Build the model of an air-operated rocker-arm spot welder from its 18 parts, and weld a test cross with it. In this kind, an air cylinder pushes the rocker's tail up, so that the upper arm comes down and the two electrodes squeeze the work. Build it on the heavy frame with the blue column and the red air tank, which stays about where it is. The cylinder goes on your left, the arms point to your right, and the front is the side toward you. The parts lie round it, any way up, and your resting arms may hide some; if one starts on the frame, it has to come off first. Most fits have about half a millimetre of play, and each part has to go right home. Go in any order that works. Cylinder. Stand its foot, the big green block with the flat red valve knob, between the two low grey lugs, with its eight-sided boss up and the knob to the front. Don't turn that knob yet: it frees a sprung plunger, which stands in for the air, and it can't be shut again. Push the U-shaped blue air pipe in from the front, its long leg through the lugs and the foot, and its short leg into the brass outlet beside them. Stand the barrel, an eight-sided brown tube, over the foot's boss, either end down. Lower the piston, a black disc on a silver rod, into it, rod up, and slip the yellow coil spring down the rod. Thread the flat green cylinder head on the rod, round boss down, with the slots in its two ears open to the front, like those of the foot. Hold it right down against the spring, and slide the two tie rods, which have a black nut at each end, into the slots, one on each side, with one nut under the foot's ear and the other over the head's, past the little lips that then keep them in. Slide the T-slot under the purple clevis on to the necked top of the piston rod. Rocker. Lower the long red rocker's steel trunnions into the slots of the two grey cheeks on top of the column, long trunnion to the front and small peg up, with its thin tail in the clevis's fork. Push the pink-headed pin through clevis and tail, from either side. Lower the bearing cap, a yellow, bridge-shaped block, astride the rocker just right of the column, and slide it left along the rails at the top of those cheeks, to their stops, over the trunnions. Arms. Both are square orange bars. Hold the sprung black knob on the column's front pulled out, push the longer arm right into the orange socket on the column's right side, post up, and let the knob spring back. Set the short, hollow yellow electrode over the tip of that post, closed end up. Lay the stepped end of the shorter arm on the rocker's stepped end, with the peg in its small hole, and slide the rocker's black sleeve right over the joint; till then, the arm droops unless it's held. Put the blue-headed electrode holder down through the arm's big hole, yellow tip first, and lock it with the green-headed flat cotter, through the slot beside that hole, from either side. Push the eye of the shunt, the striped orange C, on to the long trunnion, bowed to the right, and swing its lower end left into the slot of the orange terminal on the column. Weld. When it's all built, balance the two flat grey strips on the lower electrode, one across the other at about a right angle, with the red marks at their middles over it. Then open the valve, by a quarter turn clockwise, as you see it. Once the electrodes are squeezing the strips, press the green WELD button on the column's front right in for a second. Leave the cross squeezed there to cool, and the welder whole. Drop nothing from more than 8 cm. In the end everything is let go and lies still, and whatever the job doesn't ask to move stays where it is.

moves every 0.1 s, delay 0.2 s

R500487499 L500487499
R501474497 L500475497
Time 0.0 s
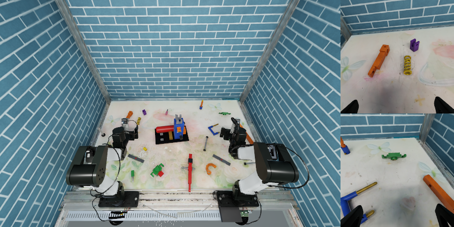C550 R598691381520542589598495480095 L430689382498539592600505500094

R500463497500499500500 L499463496500500500500
R500457499500498499500 L498456498500501501500
R500465500495496499500 L496466497495502502500
R499475498489494498500 L494479495489503503500
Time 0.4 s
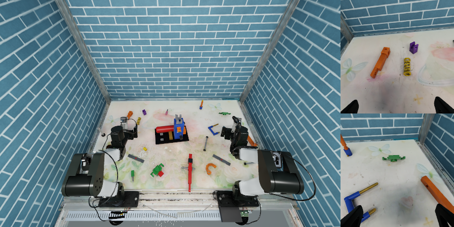C550 R598684380520542589598495480095 L429682381498538592600505500094

R497481496485491498500 L494487493484504503500
R495483493483489498500 L495489491482506503500
R494483488482488499500 L496487486482507503500
R492482484482487499500 L497486481482508502500
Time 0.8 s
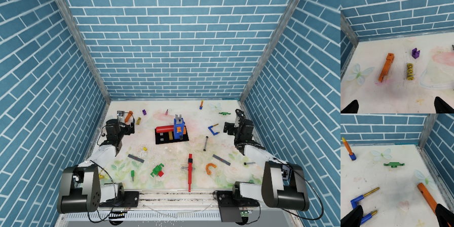C550 R598674380517548586599492485095 L427672381497544590600508499094

R490480478483486500500 L499484475482509501500
R488478473483486501500 L500482471482509500500
R486476467483486502500 L503480465482509500500
R484474464484485503500 L505479460482509499500
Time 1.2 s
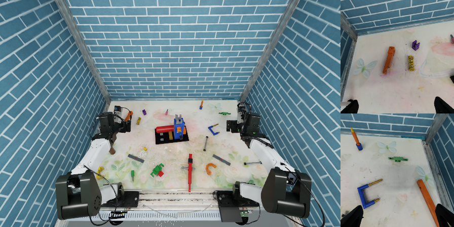C550 R597668377509560579599490496095 L424666378500558582599510493094

R482474458484485504500 L507478454482510498500
R480474453484485505500 L507478451482509497500
R480479457486487505500 L509484455485508496500
R482485463489490505500 L511490461488507496500
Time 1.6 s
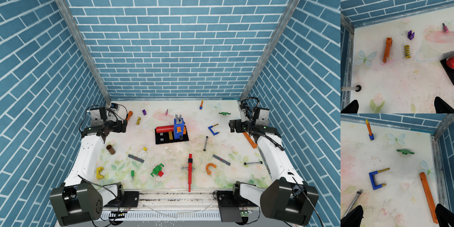C550 R594657368498572570599492511095 L423656368505570571599508485094

R485491470491492505500 L511496468490506496500
R488493476493494504500 L509495475493505496500
R491490482496495504500 L507492481495504497500
R491488485498496503500 L506490485497504497500
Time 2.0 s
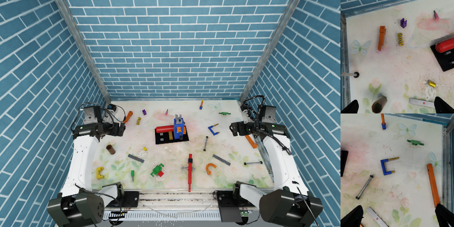C550 R591654360492577563598496518095 L424654359509576564598505481094

R492487487499496503500 L506489486498503498500
R492486488499496503500 L506489487499503498500
R492486488500496503500 L506489487499503498500
R493488490500496502500 L505490490500503498500
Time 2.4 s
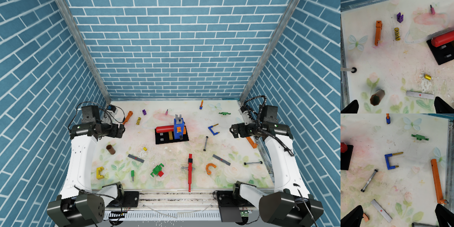C550 R590653356489580560598499520095 L425653356511579560598503479094

R494490492500497502500 L505491492500502498500
R495490495501498502500 L505493494
R496491496 L504493495
R496491497 L504492496
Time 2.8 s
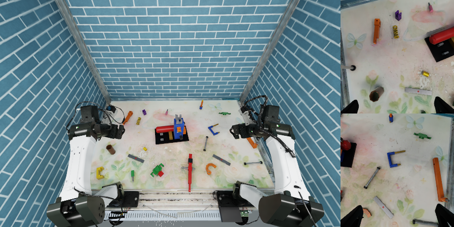C550 R589652354487580558598500522095 L425652354512580559598502478094

R496491497 L504492497
R496492498 L503493498
R498495498 L502496498
R499498499
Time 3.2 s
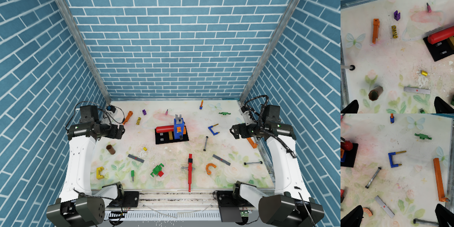C550 R589651354486580559597500522095 L426650353513580559597501477094

hold
hold
hold
hold
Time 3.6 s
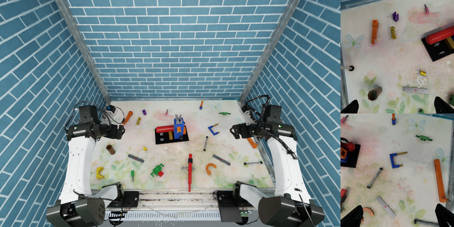C550 R588650354485579559597501523095 L427650353514579559597500477094

L504505499496494495460
L509511498492489491460
L514514497490487489476
L517516497488487489500
L516518497487487490500
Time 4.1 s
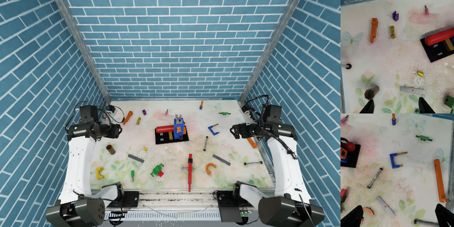C550 R588650354485579559597501523095 L429650352516580558598494482053

L515520497487487491500
L520523495485485490500
L527526493482483489500
L531531489479482489500
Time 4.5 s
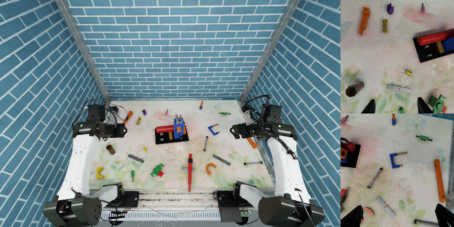C550 R588650354485579559597501523095 L435653352520583552598482491052

L532534487477480490500
L530535483476477492500
L530535480475476494500
L528535477475475496500
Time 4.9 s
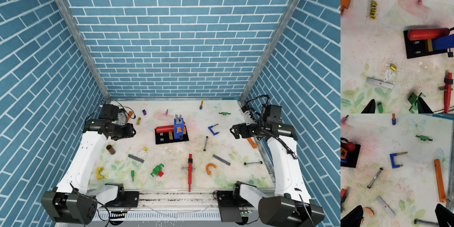C550 R588650354485579559597501523095 L446658350524588542596471504052

L527535475475474498500
L525535471476473501500
L523534469476473503500
L521534466478472506500
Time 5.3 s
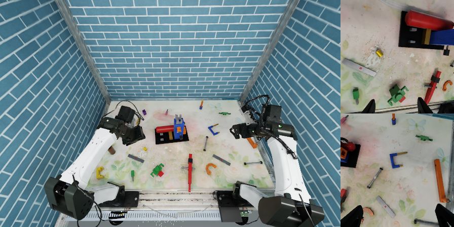C550 R588650354485579559597501523095 L459664344525593528591467526052

L518534464478471508500
L508528472483477509500
L504527472485476511500
L505527468486475513500
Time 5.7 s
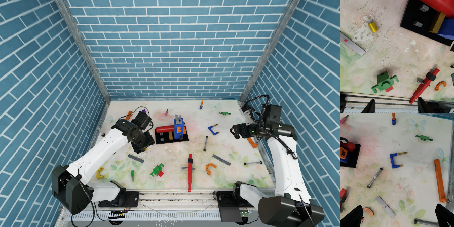C550 R588650354485579559597501523095 L470670335522596515584474548052

L502525472488480512500
L503525473490481512500
L501524477492481512500
L504524476493483512500
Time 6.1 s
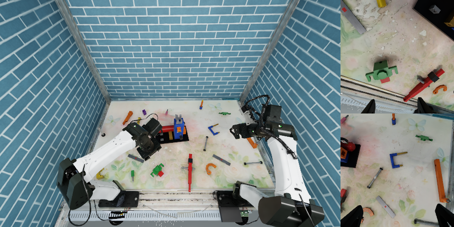C550 R588650354485579559597501523095 L476674328516598508575482564052

L499521482494487511500
L493521485496491511500
L490521486496495511500
L490522484496497511500
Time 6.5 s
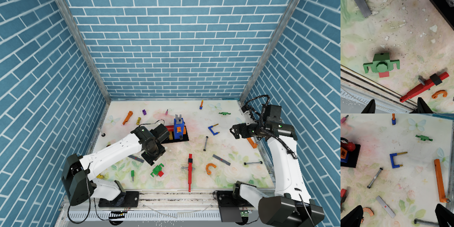C550 R588650354485579559597501523095 L481677323512599506567488573052

L489521485495498511500
L489520487496499510500
L489519488496499510500
L489519487496500510500
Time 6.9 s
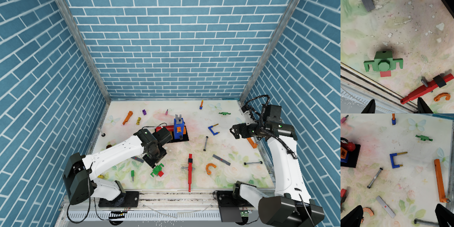C550 R588650354485579559597501523095 L482680321510599504567490574052

L489519487496500510500
L488518488496500510500
L487516490497499510500
L487514492497499509500
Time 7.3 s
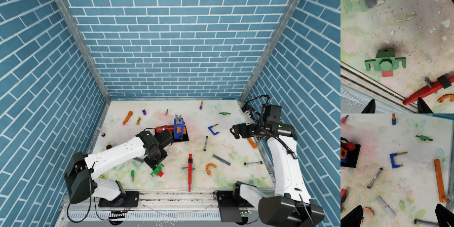C550 R588650354485579559597501523095 L482682319509600503568492573052

L487514492497499509500
L486513492497499509500
L486513492497499509500
L487511494497499508500
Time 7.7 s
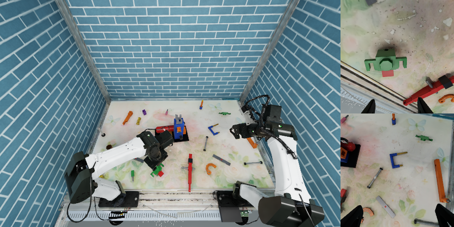C550 R588650354485579559597501523095 L482683318508600502568493573052

L490506496498499506500
L494502497499500504500
L496501498
L498500498
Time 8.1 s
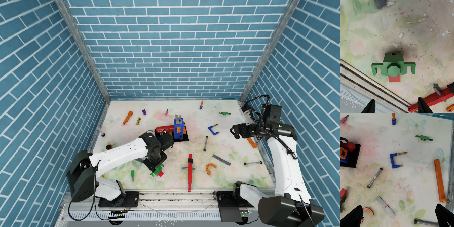C550 R588650354485579559597501523095 L480685317502600500567499574052

hold
hold
hold
hold
